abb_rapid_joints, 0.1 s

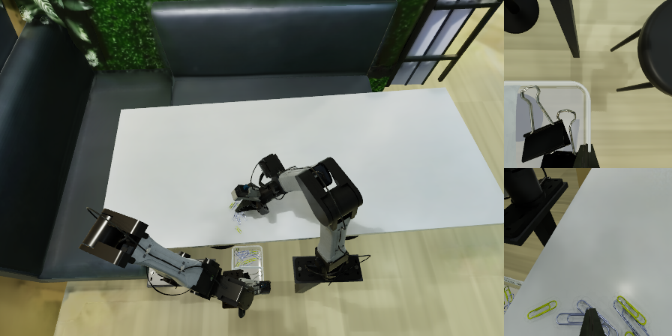R joints 29 106 44 -12 -61 -66, 192 46 36, -31 83 -46, 95 30 -10, 0. L joints -113 66 15 -15 -8 -21, -57 29 -14, -2 -41 -91, -100 0 2, 2. Camera -134 -10 965, 46 1 -89, -2 -100 -2
T_ROB_R: MoveAbsJ [28.9,106.4,43.8,-12.0,-61.3,-65.8], vmax, fine, tool0;
T_ROB_R: g_MoveTo 0.0;
T_ROB_L: MoveAbsJ [-112.6,66.4,14.6,-15.1,-8.1,-21.3], vmax, fine, tool0;
T_ROB_L: g_MoveTo 1.8;

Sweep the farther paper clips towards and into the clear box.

T_ROB_R: MoveAbsJ [26.6,118.9,64.7,-20.9,-66.2,-71.6], vmax, fine, tool0;
T_ROB_L: MoveAbsJ [-117.7,60.1,11.6,-19.8,-11.6,-27.4], vmax, fine, tool0;
T_ROB_L: g_MoveTo 0.0;
